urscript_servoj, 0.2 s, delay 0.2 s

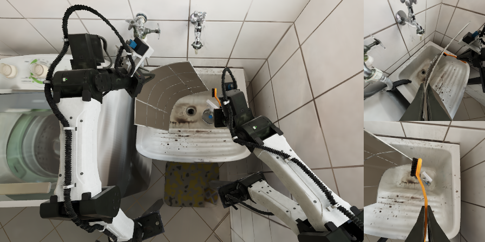R joints 8 67 52 -41 13 17, 303 -228 440, 56 -15 -81, -24 -97 2, 5. L joints -15 118 129 -64 44 40, 444 -8 586, 25 -78 -58, -94 -33 4, 6. Camera 124 -1 1038, 30 -10 -95, -33 -95 0
servoj([0.1337, 1.1724, 0.9025, -0.7167, 0.2301, 0.3012]) # right
rq_move(241) # right
servoj([-0.2532, 2.0546, 2.2467, -1.1149, 0.7644, 0.6929]) # left
rq_move(239) # left

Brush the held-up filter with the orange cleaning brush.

servoj([-0.1769, 1.1663, 0.7823, -0.5940, 0.0292, 0.0317]) # right
rq_move(255) # right
servoj([-0.3380, 2.0011, 1.9415, -0.7386, 0.5820, 0.6681]) # left
rq_move(255) # left
